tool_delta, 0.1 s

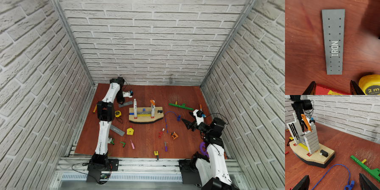R 316 703 369, -61 21 76, 77 -2 63, 76. L -179 849 595, 1 100 1, 31 1 -95, 51. Camera 915, 1 79 62, 100 -2 0

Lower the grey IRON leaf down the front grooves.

R500500500500500500499 L498502506498500499501
